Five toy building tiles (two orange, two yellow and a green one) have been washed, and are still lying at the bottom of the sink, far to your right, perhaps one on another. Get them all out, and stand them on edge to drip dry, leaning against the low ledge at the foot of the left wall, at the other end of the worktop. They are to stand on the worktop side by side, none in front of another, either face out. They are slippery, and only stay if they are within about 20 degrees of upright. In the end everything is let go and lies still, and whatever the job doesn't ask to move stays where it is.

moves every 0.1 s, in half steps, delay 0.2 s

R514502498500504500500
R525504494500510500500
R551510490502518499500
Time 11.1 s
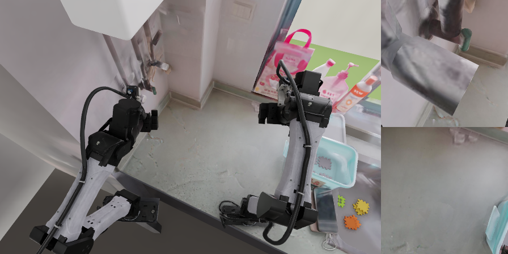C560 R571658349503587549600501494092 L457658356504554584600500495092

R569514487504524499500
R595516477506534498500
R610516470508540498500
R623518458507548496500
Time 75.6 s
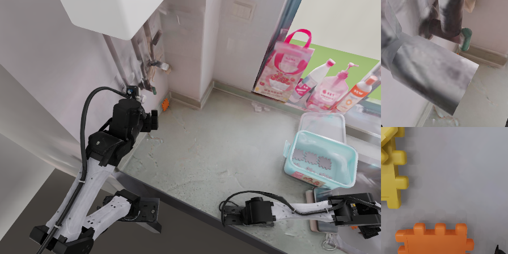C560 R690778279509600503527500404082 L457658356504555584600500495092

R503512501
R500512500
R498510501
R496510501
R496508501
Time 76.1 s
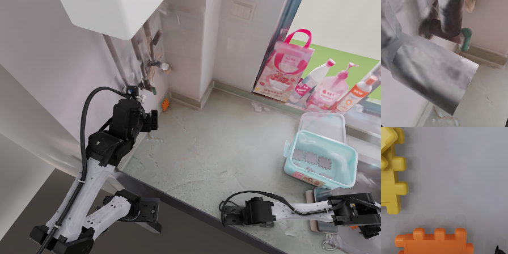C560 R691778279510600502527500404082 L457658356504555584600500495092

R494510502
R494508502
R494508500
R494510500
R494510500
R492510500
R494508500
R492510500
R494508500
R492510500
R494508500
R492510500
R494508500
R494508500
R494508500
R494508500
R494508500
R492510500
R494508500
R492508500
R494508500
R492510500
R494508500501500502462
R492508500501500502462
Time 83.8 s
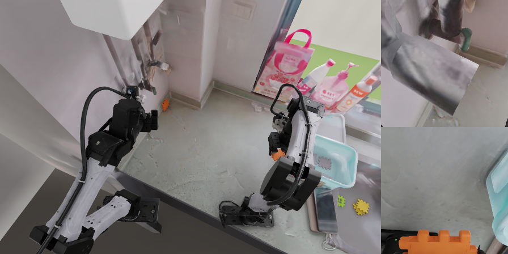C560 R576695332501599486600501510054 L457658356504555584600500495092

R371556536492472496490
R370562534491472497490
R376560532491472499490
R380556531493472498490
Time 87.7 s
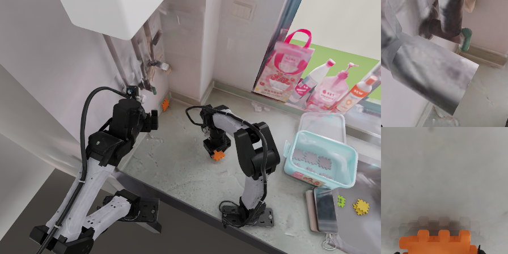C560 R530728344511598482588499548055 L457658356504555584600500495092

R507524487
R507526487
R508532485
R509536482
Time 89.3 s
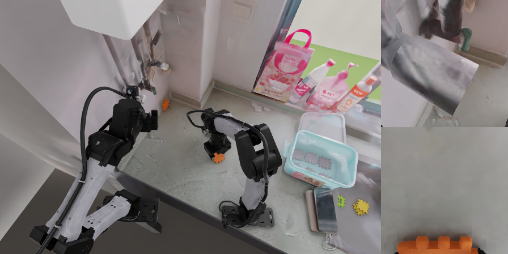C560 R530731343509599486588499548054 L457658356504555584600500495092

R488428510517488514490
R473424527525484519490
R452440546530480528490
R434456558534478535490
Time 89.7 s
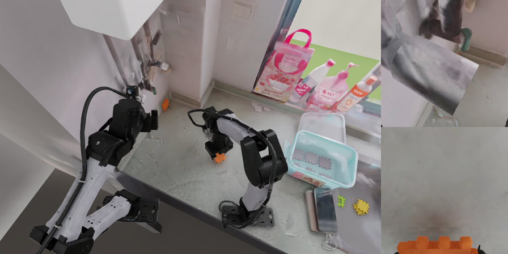C560 R530723342505599491586500551054 L457658356504555584600500495092

R418470567538474541490
R412474567536472543490
R412480559535470544490
R414486552533470544490
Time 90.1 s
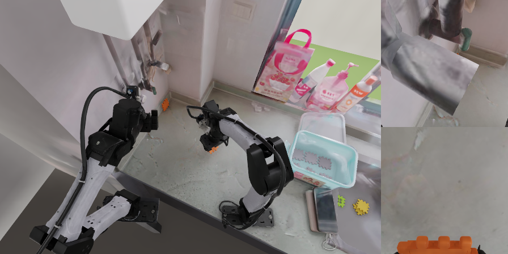C560 R518718354485598514580504560054 L457658356504555584600500495092

R414490548532470542490
R414490546532470542490
R413494544531468540490
R414506541529468539490
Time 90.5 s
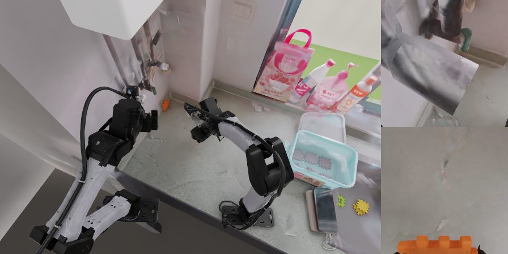C560 R503713367458584534570506571054 L457658356504555584600500495092

R416518539524468537490
R417522536524468537490
R422520533521470533490
R429522526520472529490
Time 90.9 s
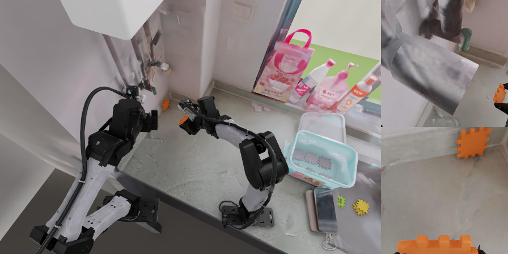C560 R489710379435561545559503581054 L457658356504555584600500495092

R432528525514476525490
R433528527513480521490
R424536532507486515490
R416538541504490511490
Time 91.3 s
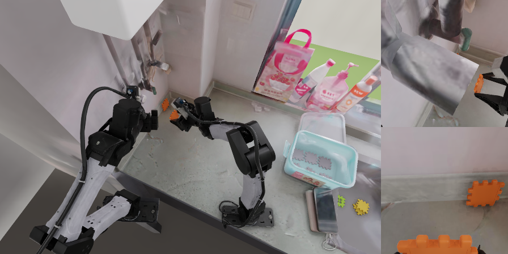C560 R478713385421544543548499588054 L457658356504555584600500495092

R428542537500496506490
R445546532
R467544527
R477540528
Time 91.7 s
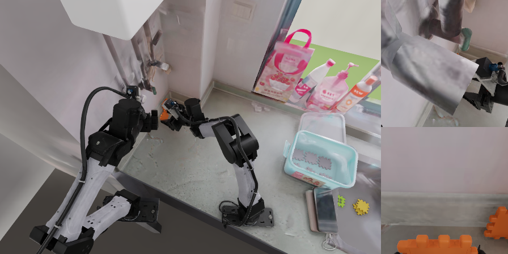C560 R466719388417540539543500590054 L457658356504555584600500495092

R485538526
R486536523
R489524520
R494522514
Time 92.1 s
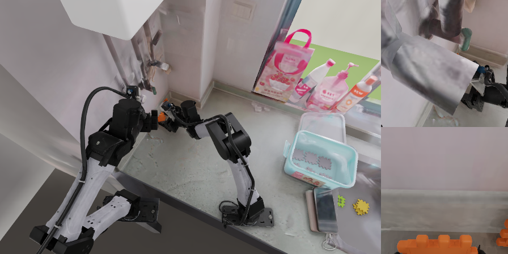C560 R463724390417539540543500590054 L457658356504555584600500495092

R497522511
R497522511
R497522511
R497522511
R500520508
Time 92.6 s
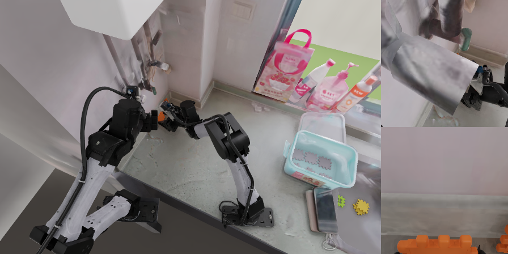C560 R462724391417538540543500590054 L457658356504555584600500495092

R503520503
R504520501
R504520501
R504520501
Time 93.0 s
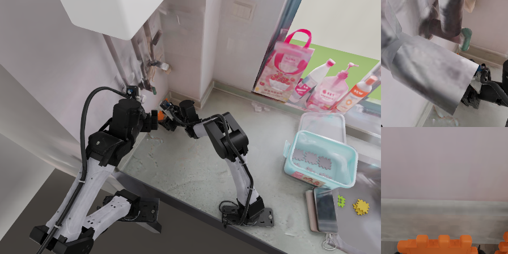C560 R462724392417537541544500590054 L457658356504555584600500495092

R504520501
R504520501
R506518498
R506518498
R502518499
R498520501
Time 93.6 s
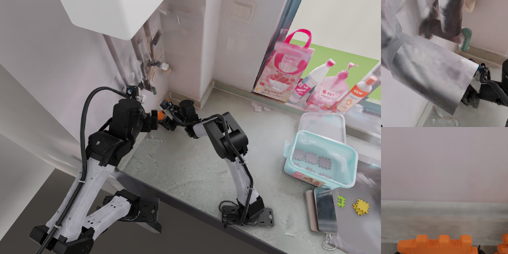C560 R462724393417537541544499590054 L457658356504555584600500495092

R492520502495502497490
R490520501492502496490
R491520499492500496490
R491520497492500496490
R492520496495500497490
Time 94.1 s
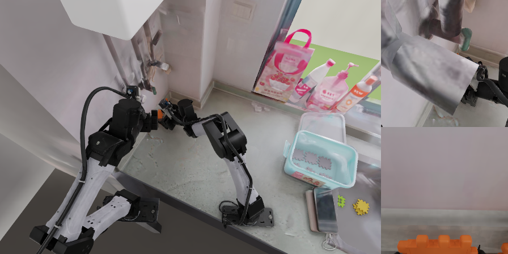C560 R460724394417537542545499590054 L457658356504555584600500495092

R491520497495500497490
R500500500500500500490
hold
R501500497
hold
R503498497
R505498494
R505496494
R506496492
R508494491
R508494491
R508494491
R508494491500500500517
R508494491500500500517
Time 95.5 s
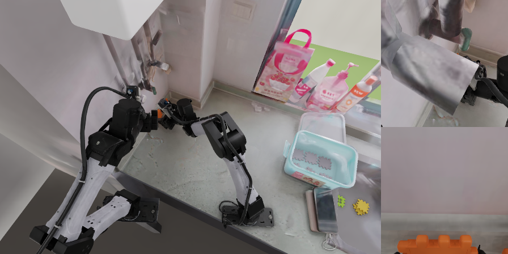C560 R459724395417538541545499590054 L457658356504555584600500495092

R508492491500500500511
R503486491
R503486491
R503486491
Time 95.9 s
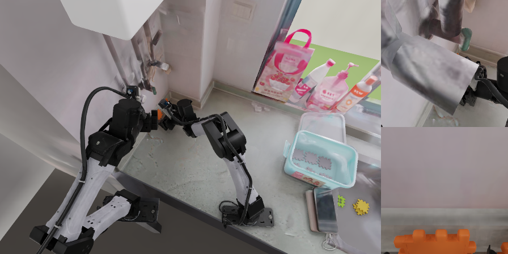C560 R460725395418539543546499589070 L457658356504555584600500495092

R515480487
R526476483
R549460476
R563432472506496505500
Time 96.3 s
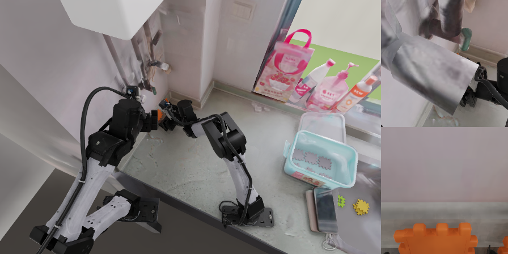C560 R461728393419541542546501589070 L457658356504555584600500495092

R584392466511496507500
R591368457513494508500
R604358445515496508500
R616364435514500506500
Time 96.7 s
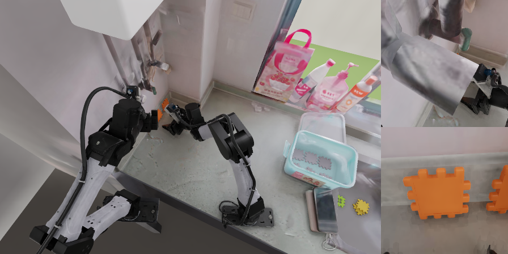C560 R474725387421545542549505587070 L457658356504555584600500495092

R628388427511508503500
R634408427508514500500
R638424426507518496505
R639428428507518496505
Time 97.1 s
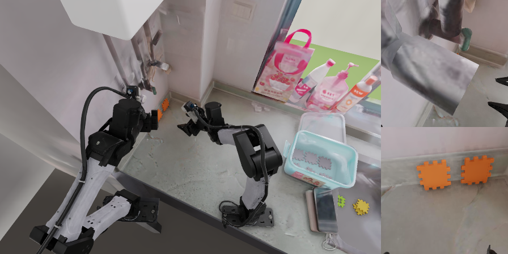C560 R496711377426547548556506582070 L457658356504555584600500495092

R637430428509520495505
R635432429509518495500
R632436427511518495500
R630438428510516493500
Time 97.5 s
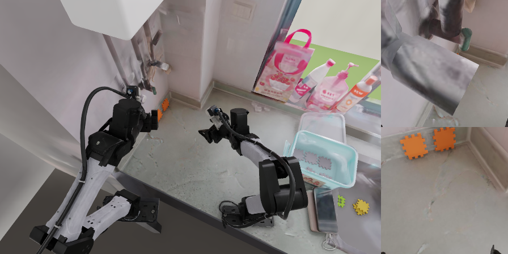C560 R522704366438554556571508570077 L457658356504555584600500495092

R628442427512514492500
R625440432513514490500
R623428439519512488506
R626416446524508484506
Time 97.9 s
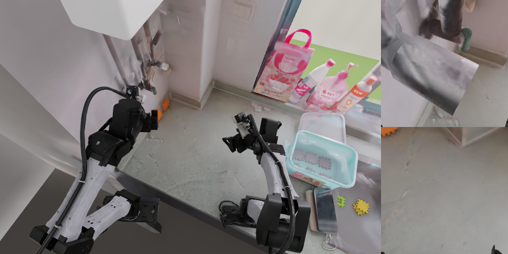C560 R547702352451563560584514553077 L457658356504555584600500495092

R625418444527508479500
R625426444526506475500
R625438438523506474500
R629444437521506473500
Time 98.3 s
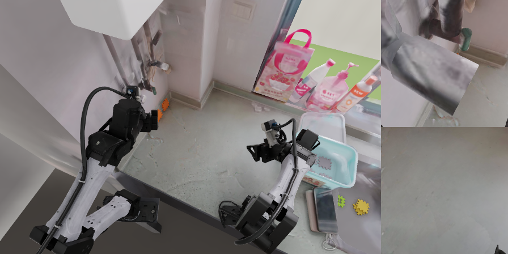C560 R570695339463567564592516536082 L457658356504555584600500495092

R631450430518506469500
R632454425515508468500
R630462420509510468500
R630468412503512468500
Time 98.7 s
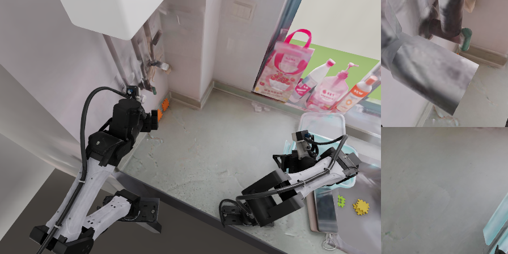C560 R593690325473569568596515523082 L457658356504555584600500495092

R628472408497514471500
R627474404494518475500
R625476404493520477500
R625478403492522480500
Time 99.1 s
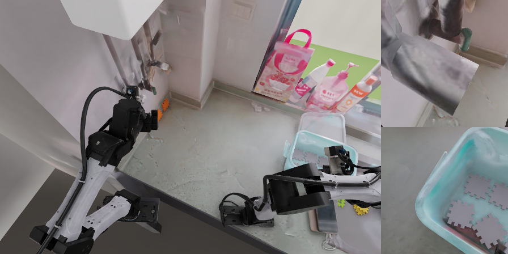C560 R615689310487573568599509510082 L457658356504555584600500495092

R623492405488524483500
R622504408488526487500
R621530416488530489500
R620548421487534492500
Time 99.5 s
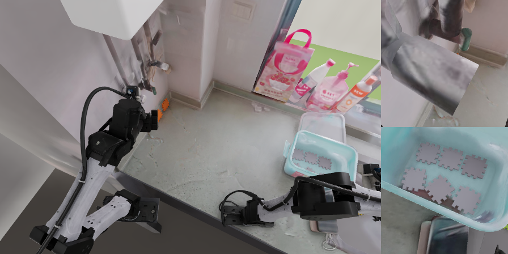C560 R637690293499578563600506495082 L457658356504555584600500495092

R607570433489534497500
R601582441489536499500
R592594459492534500500
R587600469492534500500
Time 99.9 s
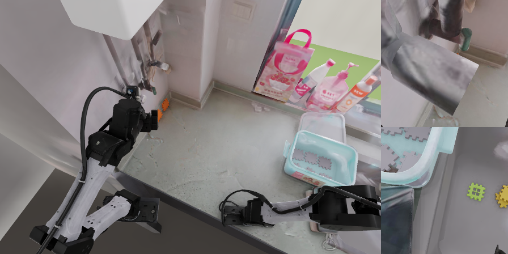C560 R657706282510583555598502479082 L457658356504555584600500495092

R575606493494530502500
R563614514497526503500
R541622546500520506500
R527630567502516508500
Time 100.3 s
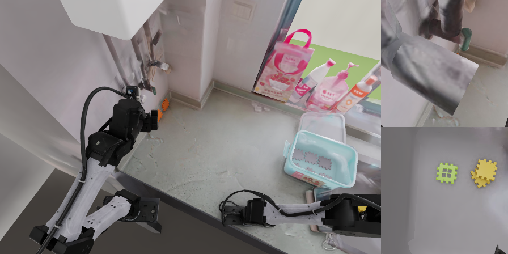C560 R673727277521586546593497464082 L457658356504555584600500495092

R516622572503512510500
R515610569504512507500
R513588555504510505500
R510572547506508505500
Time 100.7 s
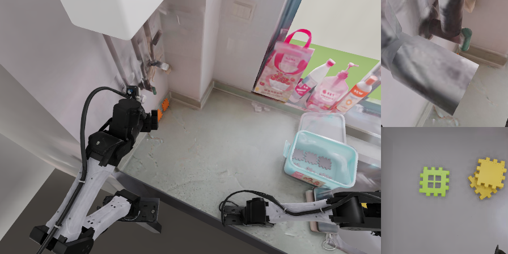C560 R678750288521588544591498460082 L457658356504555584600500495092

R508548533505506503500
R512528526506504498500
R517500516505502494500
R518482511505500494500
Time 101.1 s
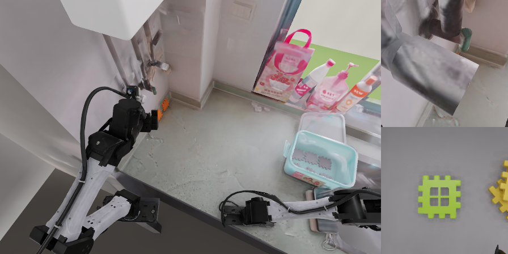C560 R678764294518589543590503457082 L457658356504555584600500495092

R519476507506500492500
R519474507506500492500
R517474507506498492500
R517476507506498492500
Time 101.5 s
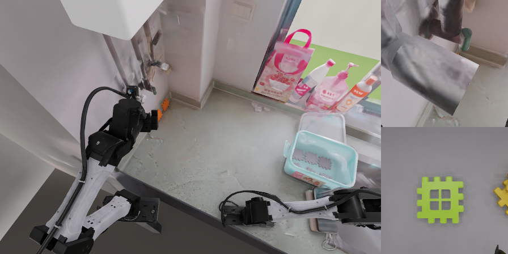C560 R678765294518589542590503456082 L457658356504555584600500495092

R517474507506498492500
R517474507506498492500
R517476507506498492500
R517474507506498492500
R517474507506498492500
R517474507506498492500
R517474507506498492500
R517476507506498492500
R517476507506498492500
R514476506504498492500
R514478506504498492500
R514478506504498492500
R514478506504498492500
R514478506504498492500
R514478506504498492500
R513478507505498494500
R512480505503498495500
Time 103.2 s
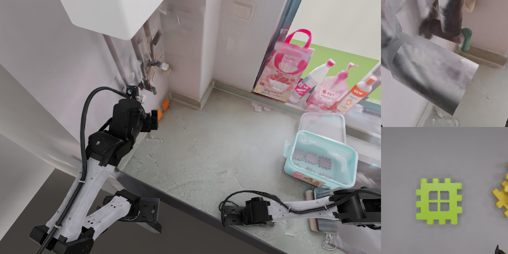C560 R679765295519588543590503456082 L457658356504555584600500495092

R509482503
R505486503
R503486501
R503486501
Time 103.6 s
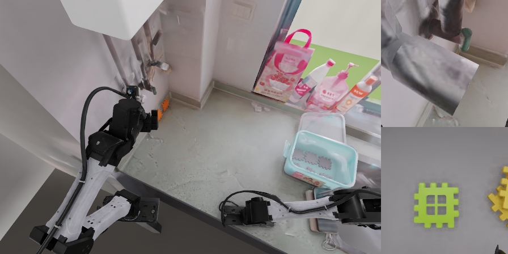C560 R680764295520588544590502456082 L457658356504555584600500495092

R507504515
R510522526
R511538536501498497500
R502556535
R489558524502500508500
R488552516500500508500
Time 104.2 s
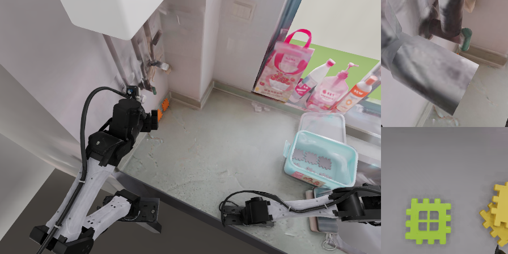C560 R684766300523586545591497458082 L457658356504555584600500495092

R497540511
R501532510
R496532508
R493534504
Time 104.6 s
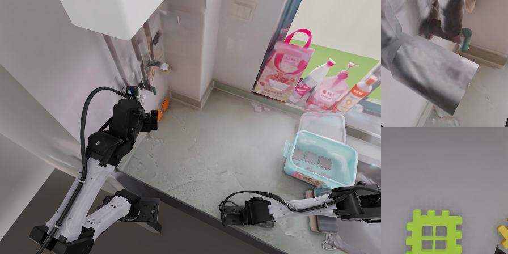C560 R683771303522587545591499459082 L457658356504555584600500495092

R492530502
R492530500
R492528502
R492530500
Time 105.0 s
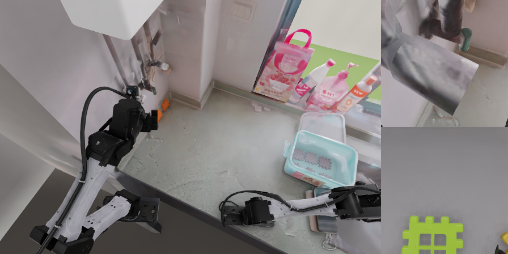C560 R683774303521587545591499459082 L457658356504555584600500495092

R490532501
R489528499
R492524500
R492518500
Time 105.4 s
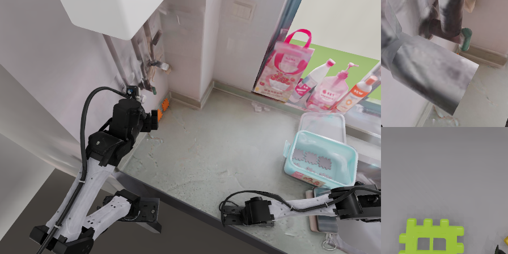C560 R683776303521587545591499459082 L457658356504555584600500495092

R492518500
R491518499
R491518499
R489518499
R489518499
R489518499
R489518499
R489518499
R489518499
R489518499
R491518499
R494514500
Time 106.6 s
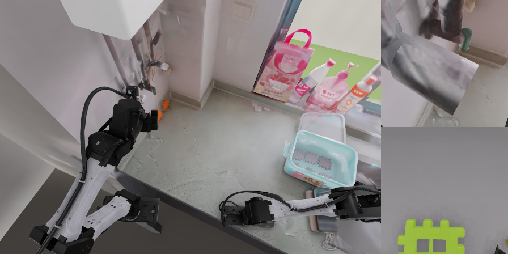C560 R683776303521587545591499458082 L457658356504555584600500495092

R496506499
hold
hold
R500506500
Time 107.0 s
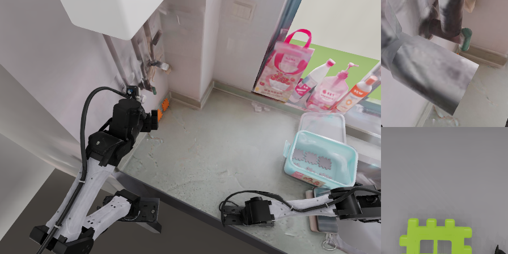C560 R683778303520587545591501458082 L457658356504555584600500495092

R500510500
R500510500500500500462
R497508499500500500462
R494508500501500502482
R494508500501500502490
R493508498499500503490
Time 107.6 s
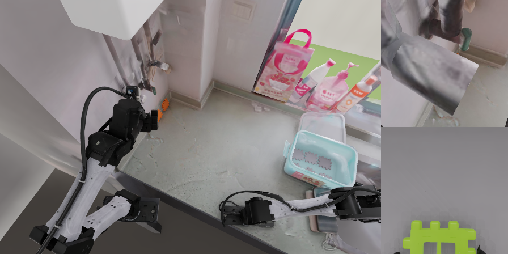C560 R683778304521587545591500458054 L457658356504555584600500495092

R493508498499500503491
R494508500
R494508500
R493508498
R493508498
R494508500
R493508498
R493508498
R493508498
R493508498
R493508498
R493508498
R493508498
R493508498
R494508500
R494508500
R494508500
R494508500
R494508500
R494508500
R493508498
R494506500
R494494500
R493480498
R491454492
R490426487
R484390467498496501490
R495354449496494493490
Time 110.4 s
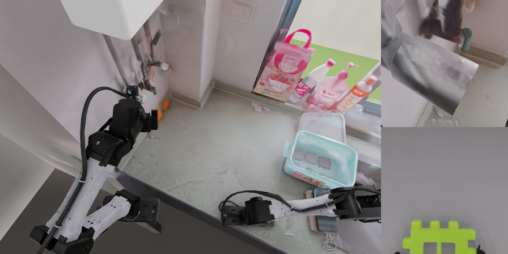C560 R680778303517588545591503458054 L457658356504555584600500495092

R508316432495490483490
R512298417495490478490
R504298411493488479490
R494310414492486481490
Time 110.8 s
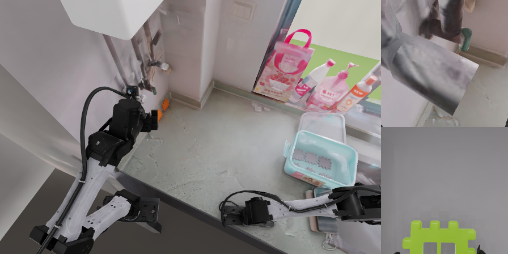C560 R675760296511589544591509460054 L457658356504555584600500495092

R493316416492484481490
R501310416490482476490
R497300423490482474490
R487296431489480472490
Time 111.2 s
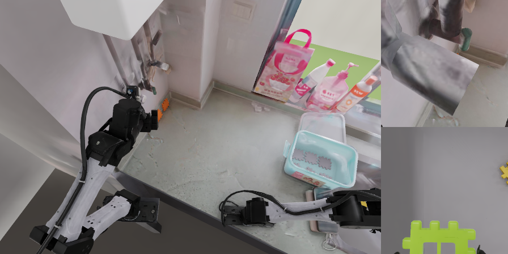C560 R668738284504590542592513464054 L457658356504555584600500495092

R465302461485476473490
R447312485483474474490
R425328515480472477490
R415342535480472477490
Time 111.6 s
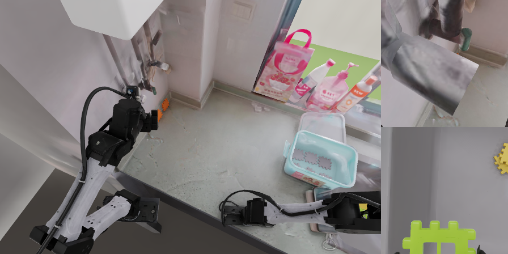C560 R660713277501592539595511472054 L457658356504555584600500495092

R396370562480470481490
R378398573479470488490
R369432578479472492490
R365454578479476492490
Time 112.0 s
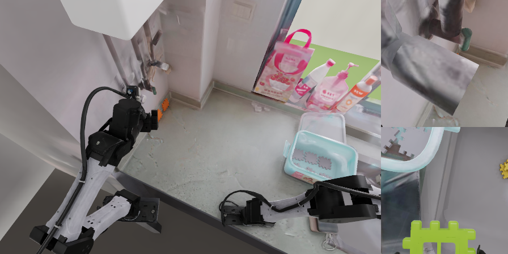C560 R645693287501595530599503487054 L457658356504555584600500495092

R363470578479480494490
R365478578481484491490
R369482578482486491490
R371486578482488491490
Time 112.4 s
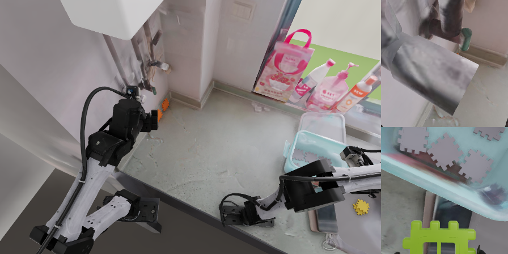C560 R622689304496598519600503505054 L457658356504555584600500495092

R372492573482492491490
R373498569482494491490
R370506561484496490490
R370512555484496488490
